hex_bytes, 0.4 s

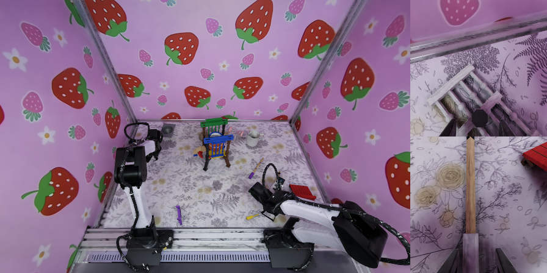R 333 857 314, 38 77 51, 81 -2 -58, 36. L -383 841 553, -65 73 23, 31 -2 95, 41. Camera 882, -1 77 64, 100 1 0

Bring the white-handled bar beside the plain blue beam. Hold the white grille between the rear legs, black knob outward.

7FD7FA87A8098017FF9F77FF7FF8748008008008DF
